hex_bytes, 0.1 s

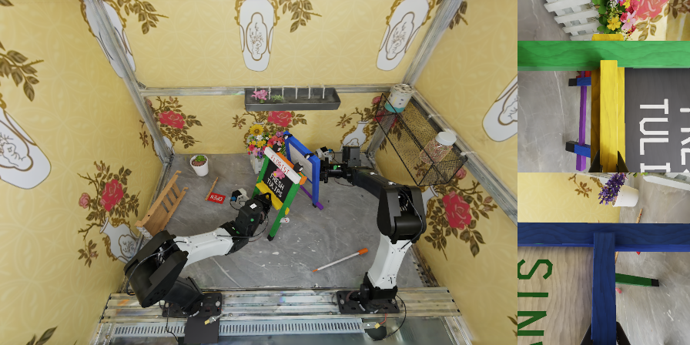R 186 676 587, -97 17 17, 19 97 12, 14. L 25 695 473, 40 26 88, 25 -95 17, 10. Camera 889, -1 76 65, 100 1 0

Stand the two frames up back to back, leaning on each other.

8058007FD800800800FFF7FC805801800800800FFF
